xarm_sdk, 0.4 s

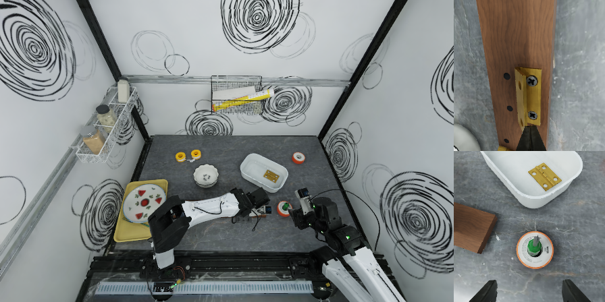R 195 -236 141, 67 24 -71, 33 -94 0, 59. L 210 -16 84, 34 -9 -94, -94 0 -34, 0. Camera -122 74 900, 64 -2 -77, 0 -100 2
right.set_servo_cartesian([195.1, -236.2, 141.3, -179.6, -44.9, 18.9])
right.set_gripper_position(553)
left.set_servo_cartesian([209.7, -16.3, 84.4, -160.1, -4.9, -91.6])
left.set_gripper_position(0)

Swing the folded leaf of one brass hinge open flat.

right.set_servo_cartesian([195.0, -236.0, 141.2, -179.6, -45.0, 19.0])
right.set_gripper_position(549)
left.set_servo_cartesian([208.1, -13.5, 66.7, -160.5, -4.9, -91.2])
left.set_gripper_position(3)
